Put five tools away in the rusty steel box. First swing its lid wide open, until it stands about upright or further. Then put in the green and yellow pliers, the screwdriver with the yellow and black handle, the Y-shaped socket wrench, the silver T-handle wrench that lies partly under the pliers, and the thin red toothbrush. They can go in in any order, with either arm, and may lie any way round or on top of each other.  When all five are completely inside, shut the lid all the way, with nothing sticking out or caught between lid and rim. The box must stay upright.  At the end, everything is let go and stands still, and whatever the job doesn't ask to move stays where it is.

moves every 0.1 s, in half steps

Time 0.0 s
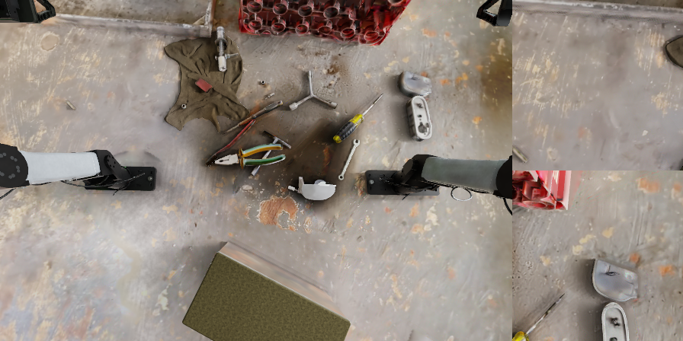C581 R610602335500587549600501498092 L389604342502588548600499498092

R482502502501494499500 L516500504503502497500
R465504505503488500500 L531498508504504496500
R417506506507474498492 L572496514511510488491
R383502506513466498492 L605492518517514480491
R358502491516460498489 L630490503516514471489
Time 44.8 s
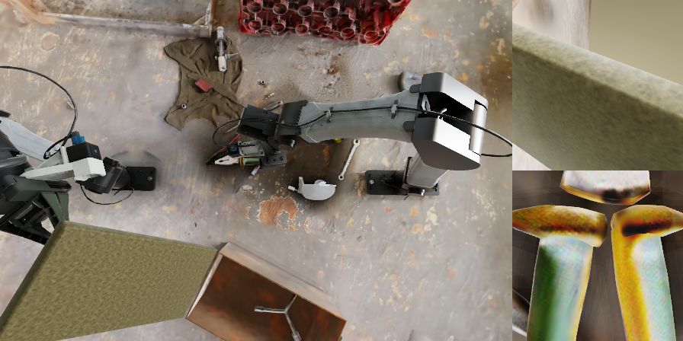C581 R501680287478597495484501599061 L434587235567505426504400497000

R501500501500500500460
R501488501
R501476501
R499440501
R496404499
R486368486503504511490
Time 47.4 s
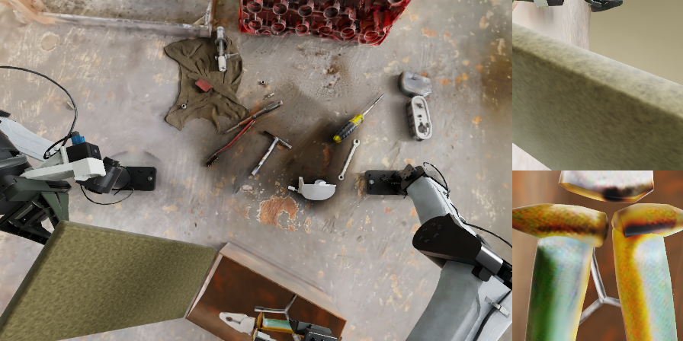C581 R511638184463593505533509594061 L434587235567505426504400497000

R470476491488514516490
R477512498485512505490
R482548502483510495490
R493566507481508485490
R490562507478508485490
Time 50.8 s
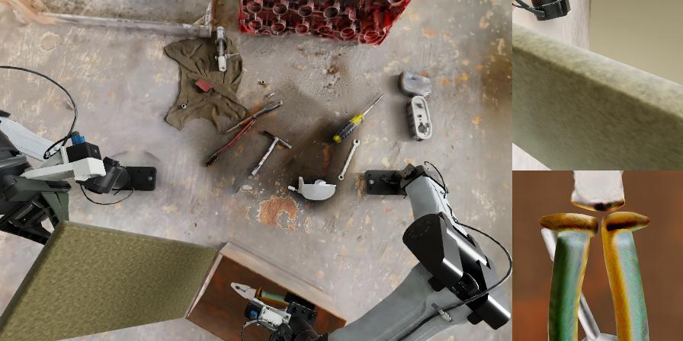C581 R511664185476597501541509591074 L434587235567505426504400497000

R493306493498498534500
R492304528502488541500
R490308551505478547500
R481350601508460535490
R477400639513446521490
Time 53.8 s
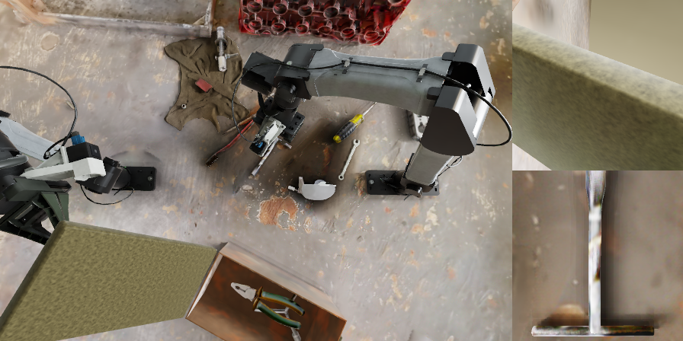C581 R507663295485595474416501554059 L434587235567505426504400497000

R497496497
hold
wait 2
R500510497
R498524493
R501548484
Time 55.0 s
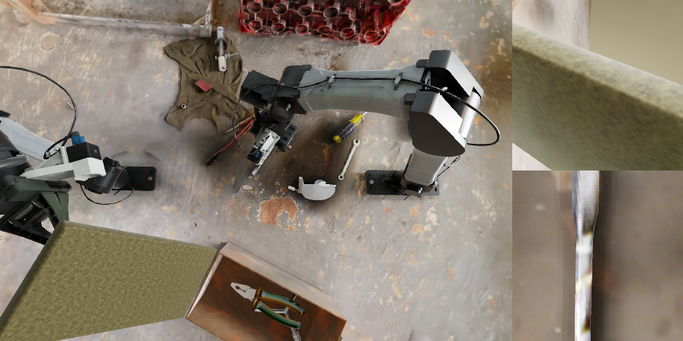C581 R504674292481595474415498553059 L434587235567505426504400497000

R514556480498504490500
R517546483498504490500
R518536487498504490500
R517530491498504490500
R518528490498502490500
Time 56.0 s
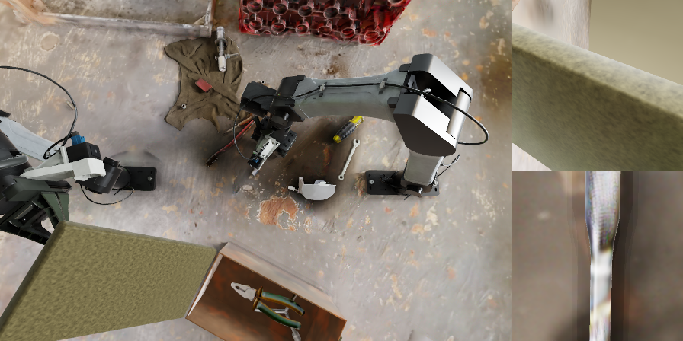C581 R505680290484595473416501554059 L434587235567505426504400497000

R504506499
R504506499501500499460
R504506499501500499460
R507506498501500496462
R507506498501500496480
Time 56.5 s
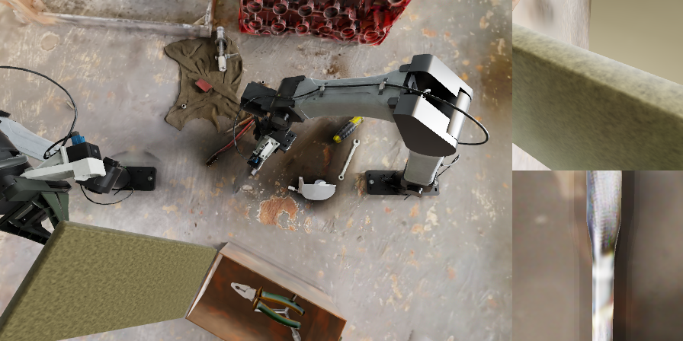C581 R505680290483595473416501555010 L434587235567505426504400497000

R506506500501500496491
R507506501501500496491
R506506500501500496491
R504492501
R504480501
R501444499
R497410497501502501491
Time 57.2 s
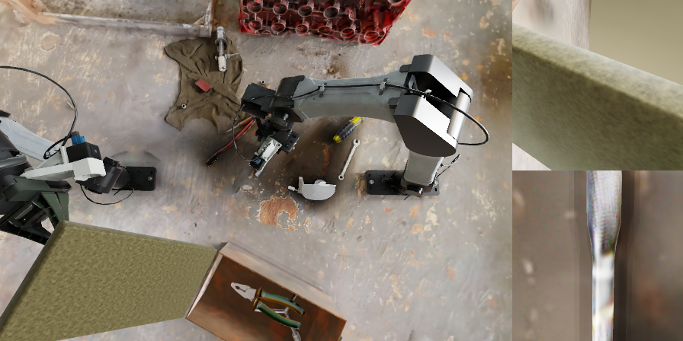C581 R509679288491595471417508555010 L434587235567505426504400497000

R477376475504512513491
R458346454506524523491
R453334419506536525491
R456338399502546524491
R465352389498554520491
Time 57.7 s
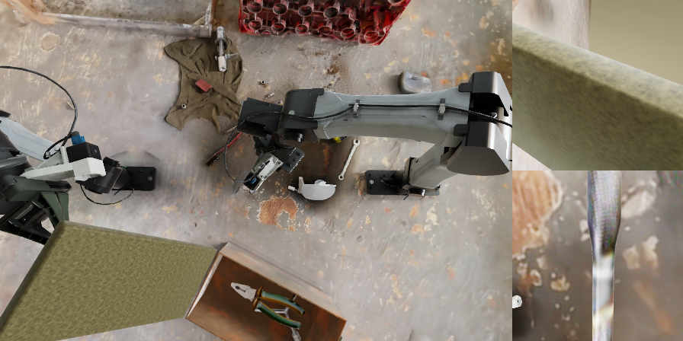C581 R506659271484595475424504564010 L434587235567505426504400497000

R471358389496560516491
R475364384496564516491
R477368380495568517491
R483380376493570519491
R491390374493574519491
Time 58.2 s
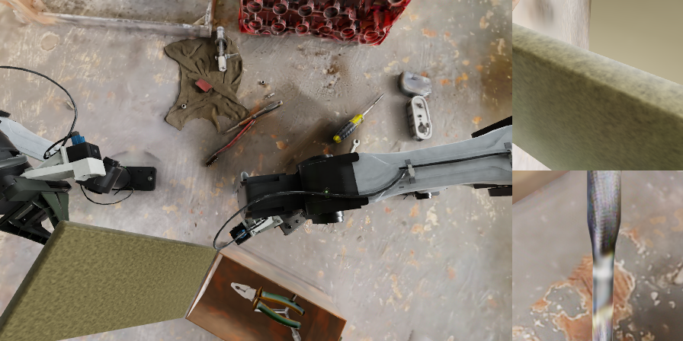C581 R504643242475595481446502584010 L434587235567505426504400497000

R496406371492574517491
R498416370490576519491
R499434371490576519491
R500454370490576516491
R500468370489576514491
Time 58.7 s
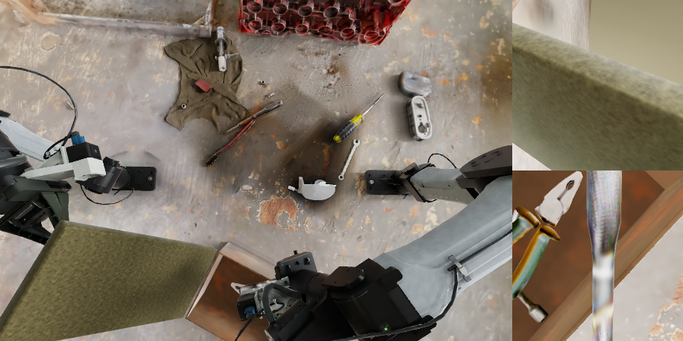C581 R509636209467594491477502597010 L434587235567505426504400497000

R499466368488576516491
R495460381488572519491
R492458390486566520491
R484458424486554520491
R479458449486542520491
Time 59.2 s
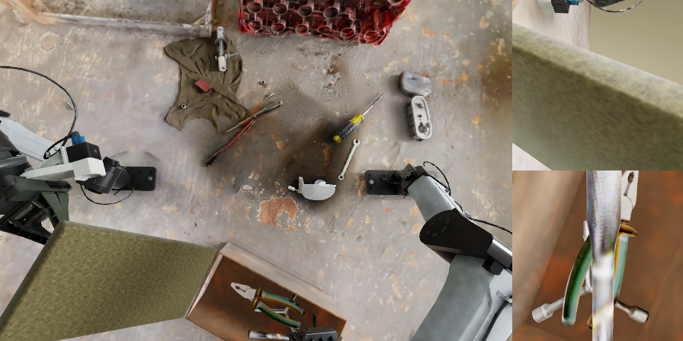C581 R514637184464593502510502600010 L434587235567505426504400497000

R477470481489530517491
R476482496490520513491
R479514505492512506491
R483546506493508499491
R492566511494504492491
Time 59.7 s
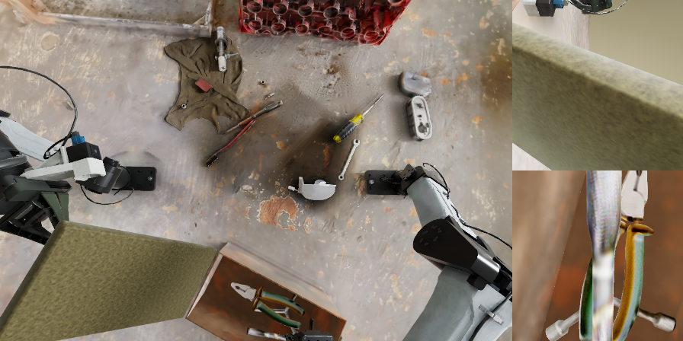C581 R513646181465594503518503598010 L434587235567505426504400497000

R493562510490504490491
R490556510490504493491
R489550509490504496491
R489548506490502502491
R489550506492502503491
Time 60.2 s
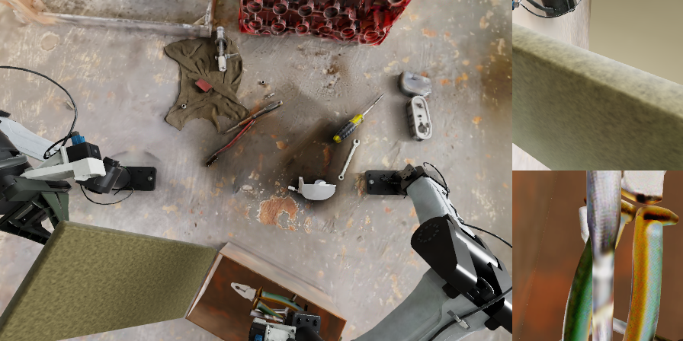C581 R513665182471596502520505598010 L434587235567505426504400497000

R490540507494502503491
R486528506494502503491
R483514503494502503491
R485508505496502504491
R485500505496502504491
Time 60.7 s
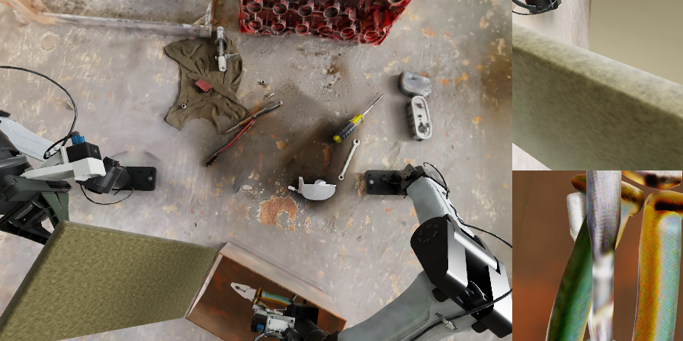C581 R514672182471596500520506598010 L434587235567505426504400497000

R483496506
R483496506
R483494506
R485496507
R485496507
R485494507
R485494507
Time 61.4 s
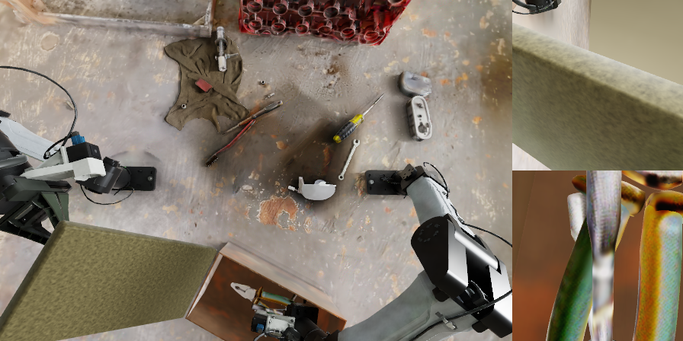C581 R514672182470596500520507598010 L434587235567505426504400497000

R485494507499502501515
R485494507499502501515
R483494506497502503512
R490494502
R497496500
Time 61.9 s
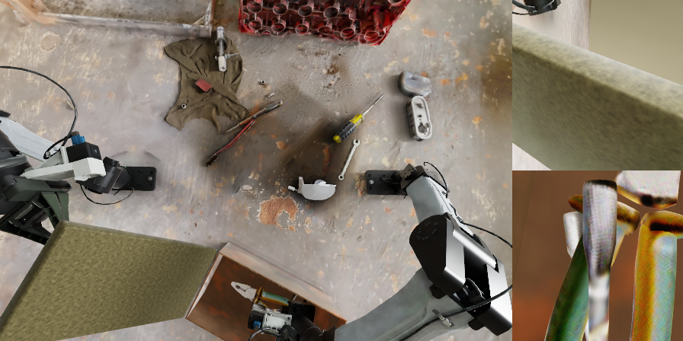C581 R512672182470595499521508597023 L434587235567505426504400497000

R500496500
R500484500
R500472500
R499438499
R496404496
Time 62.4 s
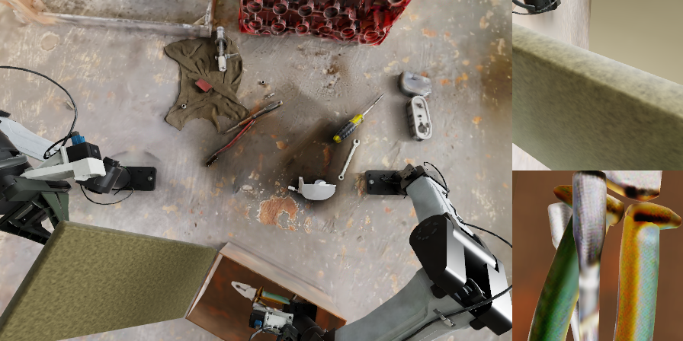C581 R513671184473596503521503598023 L434587235567505426504400497000

R490366487495500509500
R486344483490500516500
R491326492492500526500
R496310501494498533500
R478322543495490534508
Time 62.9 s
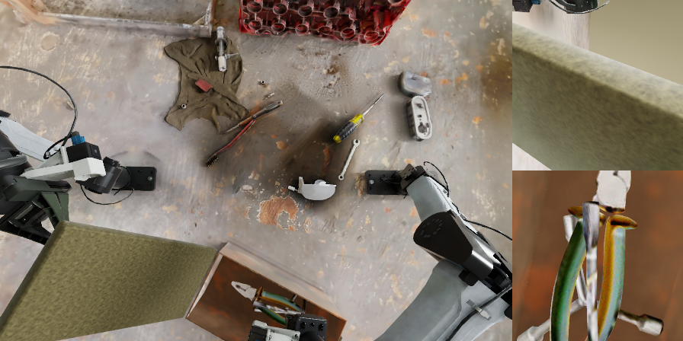C581 R513648186469595504521503598025 L434587235567505426504400497000

R460344573494478533508
R447390610499466524512
R433432638505462515509
R443470643509454505510
R456488632508446500507
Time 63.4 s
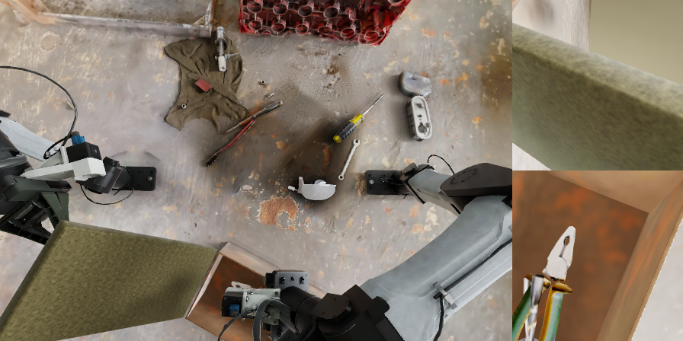C581 R499634211459591498506505600043 L434587235567505426504400497000

R468498625506442500506
R473502621503440503500
R481510618501440501500
R484518615500440503500
R485524611500440503500
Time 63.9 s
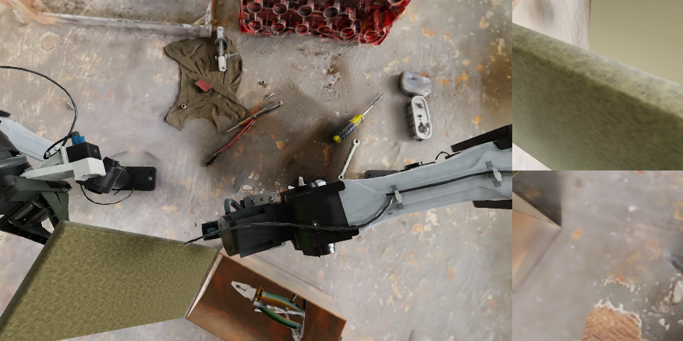C581 R492642243464593491480502598046 L434587235567505426504400497000

R485526608499440504500
R481528606497442506500
R478540607499442504500
R475554607499442501500
R471552608499442501500
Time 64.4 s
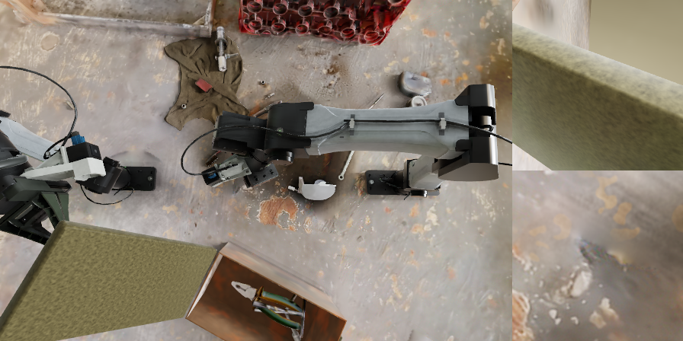C581 R489653272471594483456503590046 L434587235567505426504400497000

R463536611499442507500
R458526613499442510500
R458522601499446513500
R459522591499450513500
R467510560499460513500
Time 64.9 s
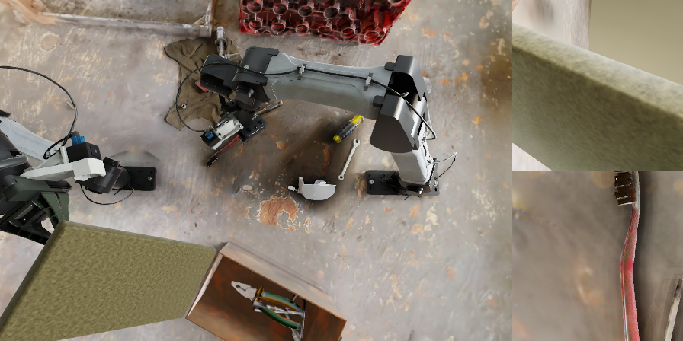C581 R483664298478595476434504575046 L434587235567505426504400497000

R471500536499468513500
R479488510497478511500
R480482495496486510500
R484484490495492509500
R487486490494496506500
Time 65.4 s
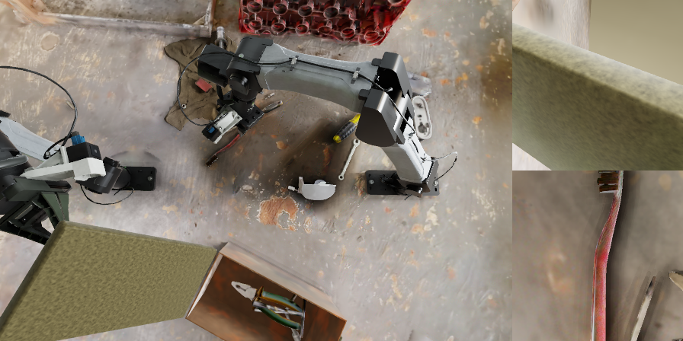C581 R482665302478594474426501568046 L434587235567505426504400497000

R489486492494498506500
R489486492494498506500
R490488493496498504500
R494492494
R496498496
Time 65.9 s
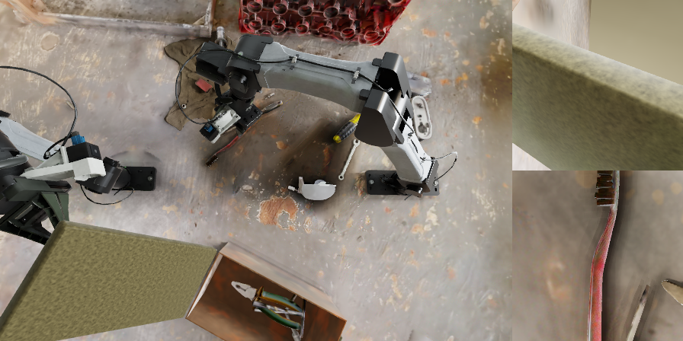C581 R480663301476593472426501567046 L434587235567505426504400497000

hold
hold
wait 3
R501512496
R504526493
R508550486499498499500
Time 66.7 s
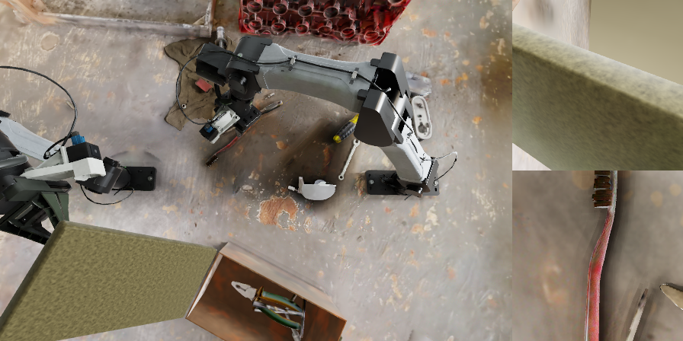C581 R480665301475593472426500567046 L434587235567505426504400497000

R511566480
R507564476
R502560472
R499554472
R501556473497500494500
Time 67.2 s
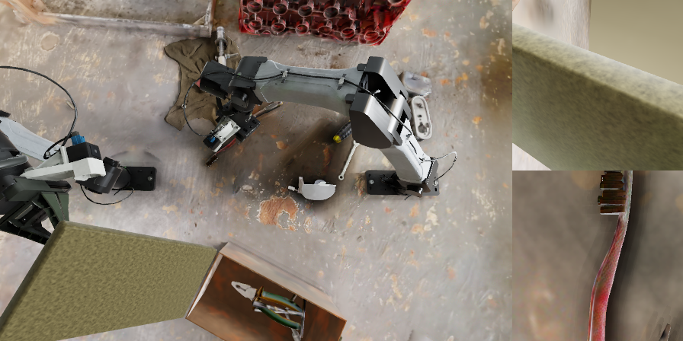C581 R478675298474593472424499565046 L434587235567505426504400497000

R504550479497502492500
R507540481498502493500
R508528489499502496500
R508520491
R511518491499502496500
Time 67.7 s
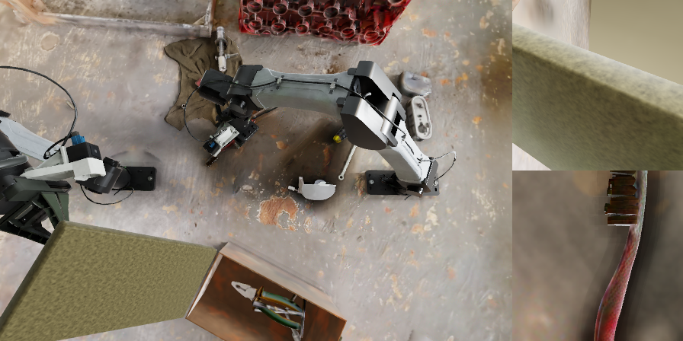C581 R478679297475593472424500565046 L434587235567505426504400497000

R511516491
R511516491499502496500
R510514493
R507508493
R507508493
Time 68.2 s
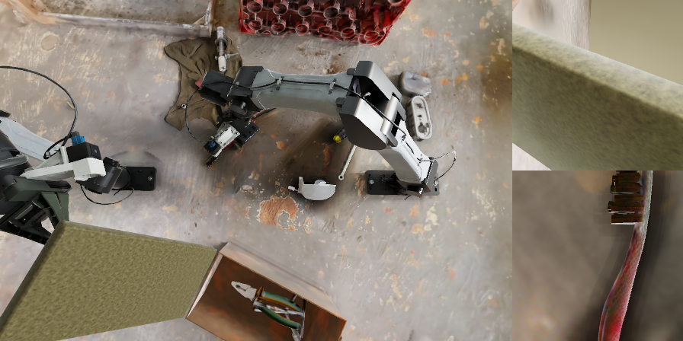C581 R478680297476593471424500566046 L434587235567505426504400497000

R508508494499502496460
R507508496499500496460
R507508496501500496475
R506508497501500496487
R507508498501500496487
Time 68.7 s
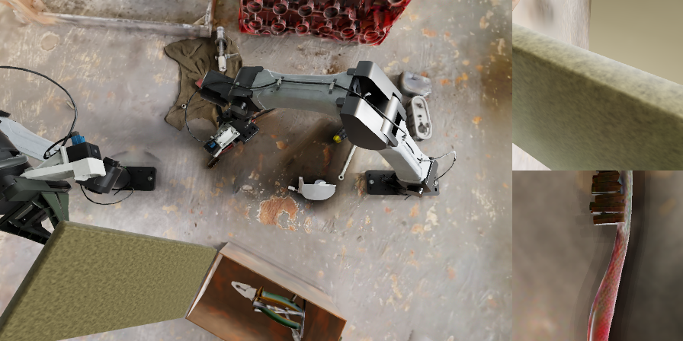C581 R478680296475592471425501566013 L434587235567505426504400497000

R508508497501500496487
R506496497
R506484497
R506448494
R504412493501502499490
R504378473504512507490
R499348455509522520490
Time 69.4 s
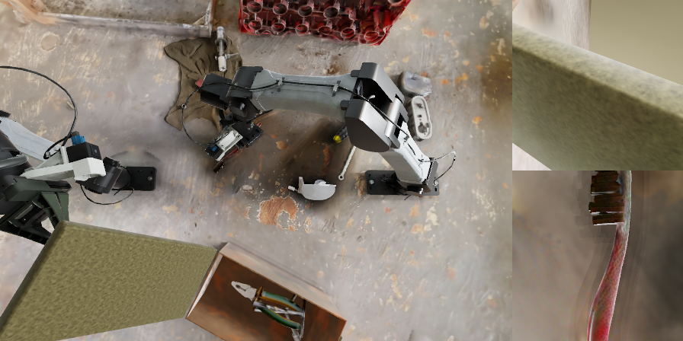C581 R483677292483593468426509566013 L434587235567505426504400497000

R517336422507532521490
R528344402505540521490
R538364395500548517490
R545380396497552511490
R545384399497556511490
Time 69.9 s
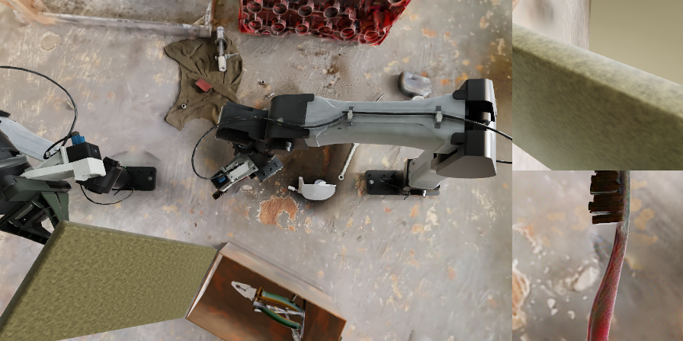C581 R492651267470592475441502580013 L434587235567505426504400497000

R542384402497558511490
R536388396497560514490
R533396393497564514490
R528414388496566510490
R519424388495570511490
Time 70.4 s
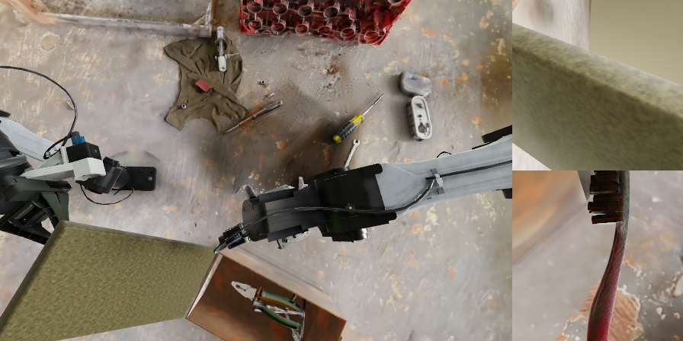C581 R501636237463591484464502593013 L434587235567505426504400497000

R495430384495572517490
R477432380493574521490
R465458378493574519490
R458474379495574517490
R455474391493568519490
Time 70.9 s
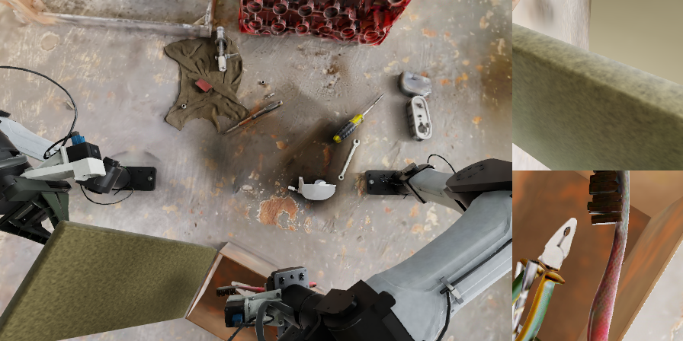C581 R501633206458591498496500600013 L434587235567505426504400497000

R454468400491562521490
R458462434491550524490
R461460460491540524490
R470472491493530519490
R475484503493524513490
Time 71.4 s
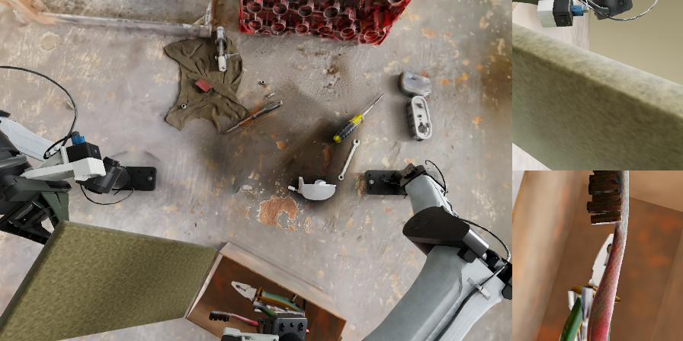C581 R498635192455589506519503598013 L434587235567505426504400497000

R480520509494522503490
R482552510493522496490
R485584510494524489490
R490604510494522483490
R489602512493520487490
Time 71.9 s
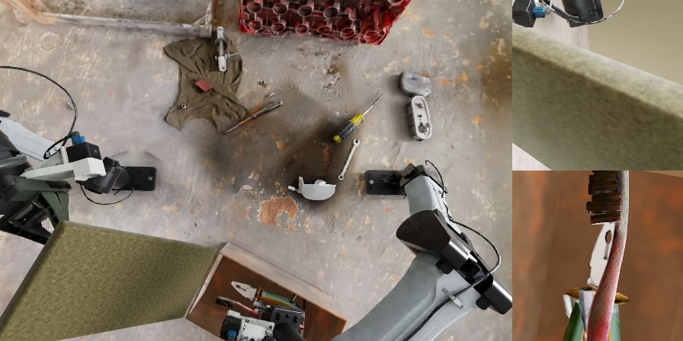C581 R498650191462592508530504595013 L434587235567505426504400497000

R489594512493516493490
R489584512494510497490
R489580512497508500490
R488570513
R488558513
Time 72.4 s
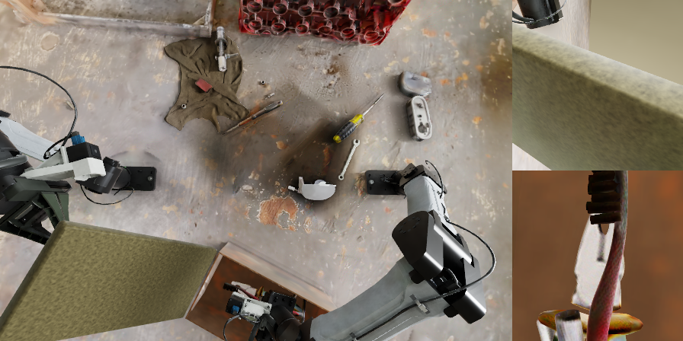C581 R499670191465594507534505594013 L434587235567505426504400497000

R485536513
R485520513
R485512513
R486508512
R485502510
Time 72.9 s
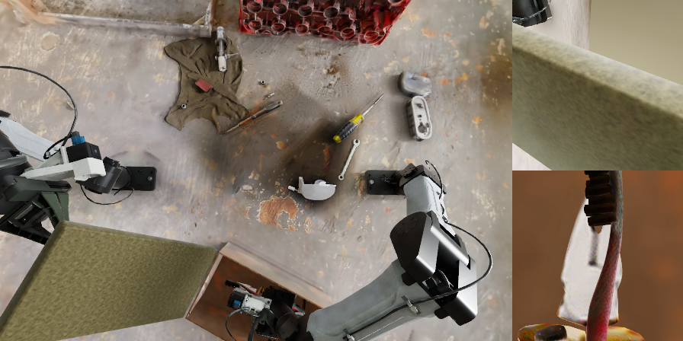C581 R499674192466594507534505594013 L434587235567505426504400497000

R483500509
R483496509
R483496509
R483496509
R487496507
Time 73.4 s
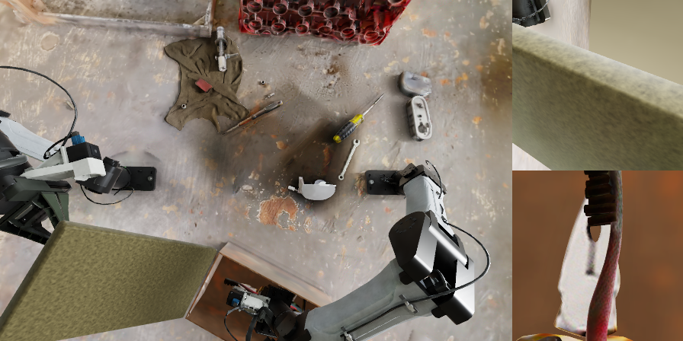C581 R498674192465594507535506593013 L434587235567505426504400497000

R490494504
R492494503
R493494502
R493494502
R493494502
R494494500
R494494500
R494496500
R496496499
R499496499
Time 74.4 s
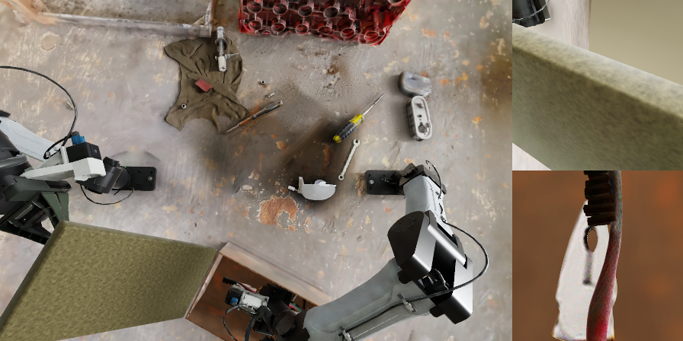C581 R497674193465593508536505593013 L434587235567505426504400497000

R500496497
R500496497
R500496497
R501498496
R501498496
R503498497
R503500497
R503500497499498499514
R503500497499498499513
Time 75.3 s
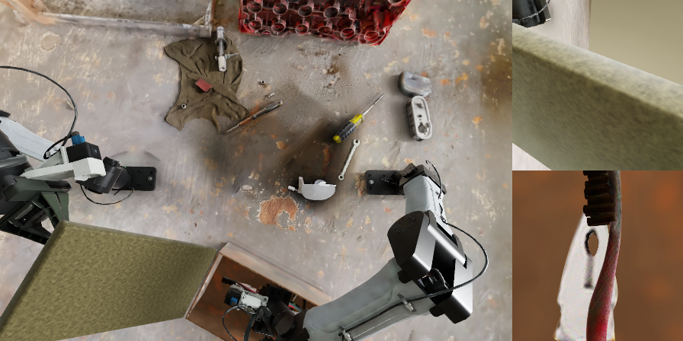C581 R496674193464593508536506593019 L434587235567505426504400497000

R503500497500498500510
R504500496
R504500496
R503500497
R503482497
R503464497
R501430499
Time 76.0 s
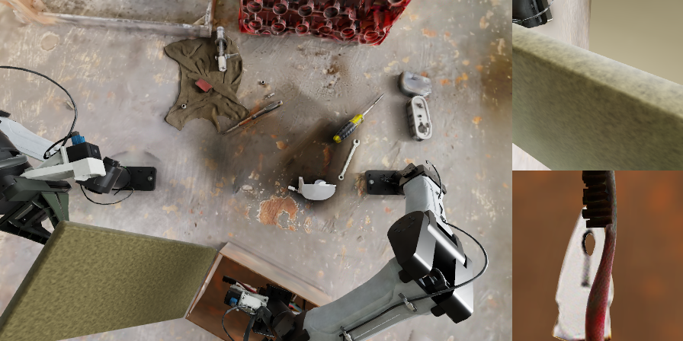C581 R497672194465593510536504593024 L434587235567505426504400497000

R500402497
R499372496497496506500
R499354496496494510500
R503332506499486524500
R510316515502480535500
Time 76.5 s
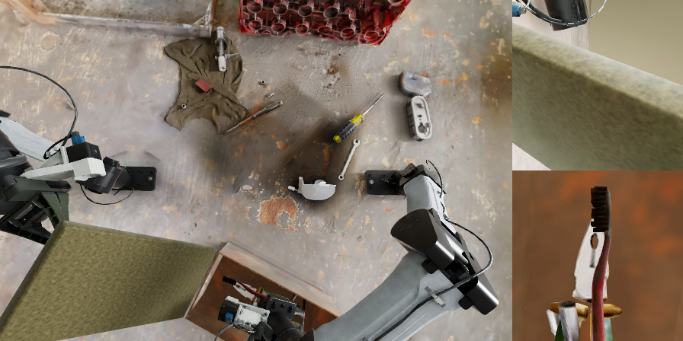C581 R497654194465593510535503594024 L434587235567505426504400497000

R524340565506500531513
R533376610508522524513
R538434651507548510519
R537478675507564498513
R540502680504576496516
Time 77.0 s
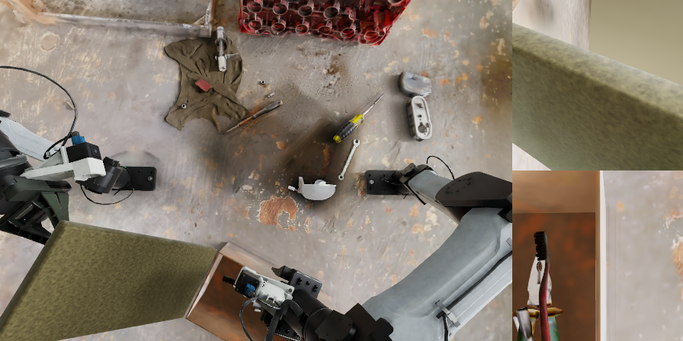C581 R503633216458589519550505587051 L434587235567505426504400497000

R550506673501578499510
R565508663499580501511
R575510656496582501507
R586520650496584501505
R595530641496584501500
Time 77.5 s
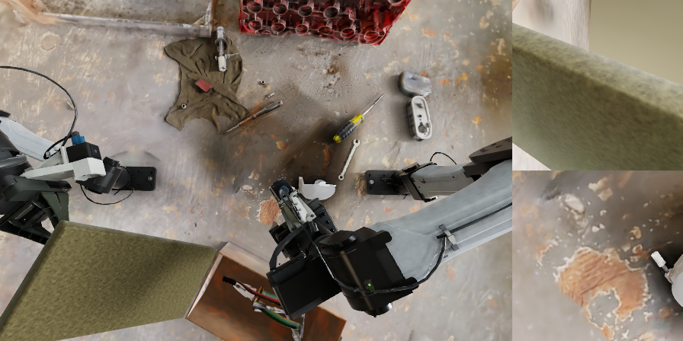C581 R515638248475590535586504550065 L434587235567505426504400497000

R604540634496584501500
R607544628494584500500
R608546624492584500500
R608548618492582500500
R607550614492580500500
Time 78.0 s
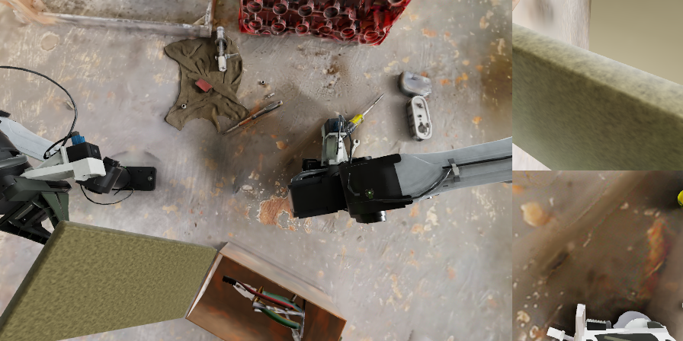C581 R536647276499592540600503496065 L434587235567505426504400497000

R607552611492578500500
R608554610491578497500
R610554605491576497500
R599550593491568497500
R591546582490558496500
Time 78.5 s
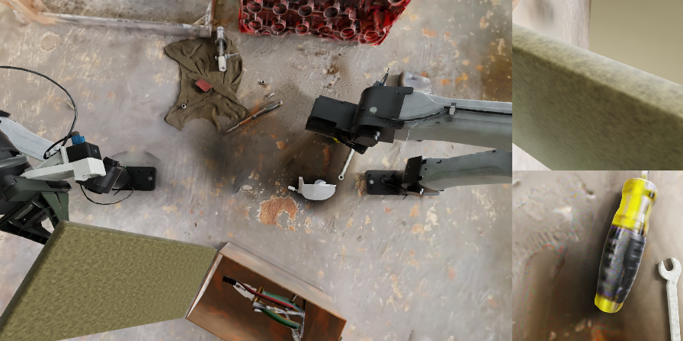C581 R556657301519593530582502443065 L434587235567505426504400497000

R569534555493540496500
R553528532491524495500
R533522506493510493500
R523516497493502493500
R517514491494500494500
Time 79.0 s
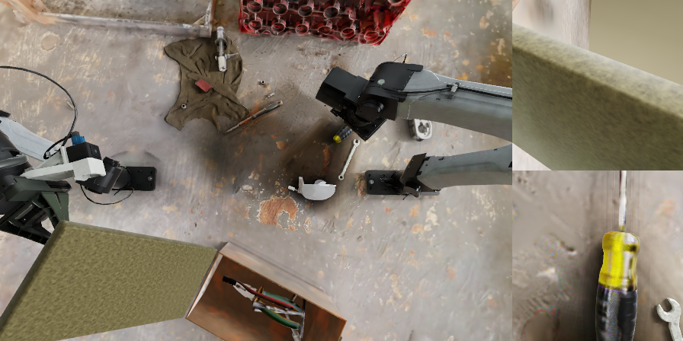C581 R562660308523594526572502431065 L434587235567505426504400497000

R517514491494500494500
R515514490494500494500
R515514490496500493500
R511510494
R507506496
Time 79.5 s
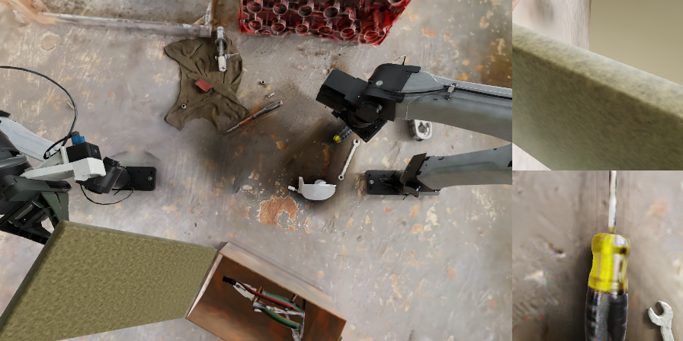C581 R563661307525594524572499431065 L434587235567505426504400497000

R504502499
hold
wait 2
R506512503500504500500
R509524505500506500500
R514544511500510500500
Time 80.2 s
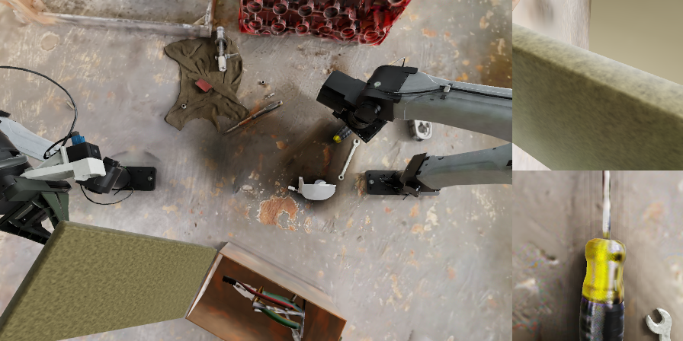C581 R564664307525594523570498429065 L434587235567505426504400497000

R516556515500514500500
R519560512500512500500
R517556511500506500500
R516546510
R513540510
